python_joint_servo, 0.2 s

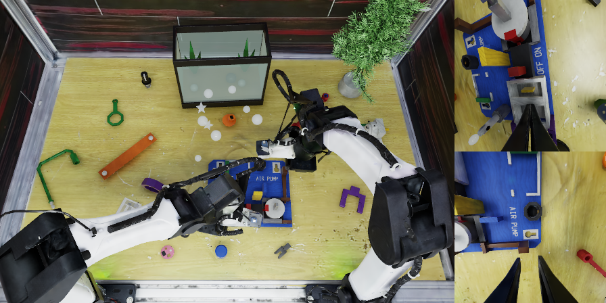R joints 15 106 75 -52 -11 -73, 336 -179 68, 5 20 -98, 100 -3 5, 27. L joints -58 97 54 -22 0 46, 206 -9 45, 23 -34 -91, -94 16 -30, 0. Camera 4 -5 857, 42 -1 -91, 0 -100 1
right.servo_j([0.263, 1.846, 1.308, -0.916, -0.192, -1.278])
right.gripper.move(0.027)
left.servo_j([-1.004, 1.694, 0.950, -0.392, -0.008, 0.797])
left.gripper.move(0.000)

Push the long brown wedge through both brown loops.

right.servo_j([0.262, 1.856, 1.305, -0.937, -0.210, -1.294])
left.servo_j([-1.007, 1.742, 0.924, -0.399, -0.007, 0.793])
